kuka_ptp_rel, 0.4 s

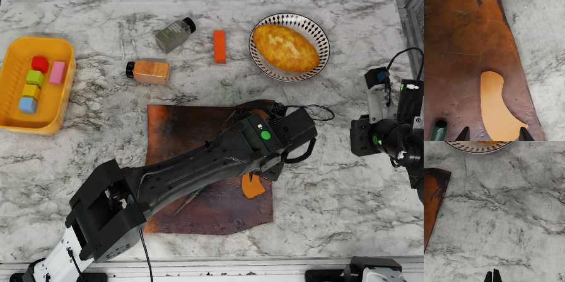R joints -4 65 55 -47 -8 -11, 295 -300 178, 55 9 -83, 17 -98 0, 0. L joints -61 129 112 -61 -8 -35, 257 -111 79, 22 -11 -97, -43 -90 1, 38. Camera 4 3 863, 36 -2 -93, -1 -100 2

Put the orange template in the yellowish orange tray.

L: PTP_REL {A1 0.04, A2 0.26, A3 0.55, A4 -0.37, A5 0.07, A6 -0.02}
L: GRIP(40.4)
